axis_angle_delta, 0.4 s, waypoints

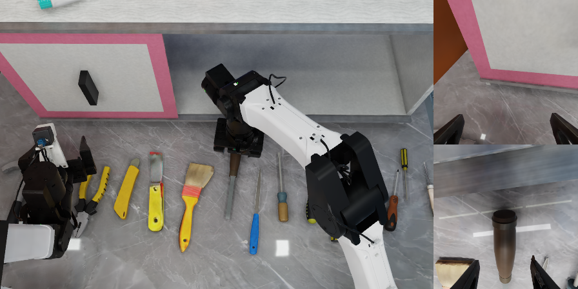R 367 -48 40, -1 1 -100, -14 -99 -1, 57. L 361 339 84, 92 22 -34, 20 -98 -8, 96. Camera -1 -9 879, 42 1 -91, 0 -100 -1

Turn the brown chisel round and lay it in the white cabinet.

right position: 0.5 0.1 -2.4; rotation: -0.81 -0.40 0.42 0.4; gripper: 5.7
